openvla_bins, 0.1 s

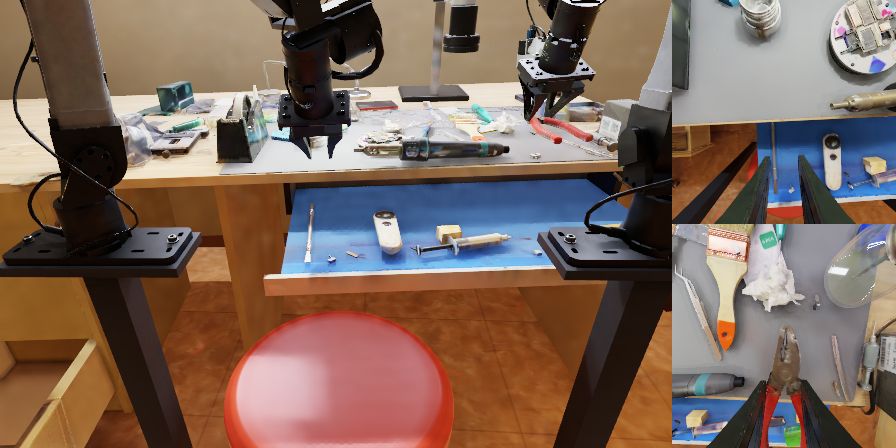R 359 -196 757, 3 67 74, 99 -11 5, 35. L -25 -115 675, 7 58 81, 100 -5 -5, 30. Camera 270, -3 -88 -48

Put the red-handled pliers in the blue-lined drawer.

130 134 121 127 108 114 0 139 118 136 131 131 131 84
